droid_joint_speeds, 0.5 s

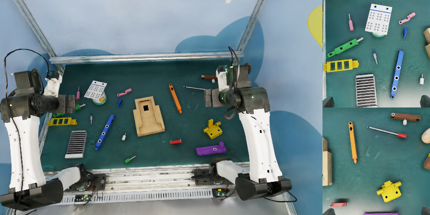R joints 5 62 84 -76 0 0, 242 -287 319, 60 4 -80, 7 -100 0, 91. L joints 10 63 85 -76 9 13, 245 322 316, 60 -5 -80, -9 -100 -1, 91. Camera -196 -40 946, 54 -3 -84, -5 -100 0

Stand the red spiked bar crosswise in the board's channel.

[0.32, 0.00, -0.46, 0.30, -0.49, -0.73, 0.00, -0.36, -0.04, -0.44, 0.15, 0.43, 0.74, 0.00]
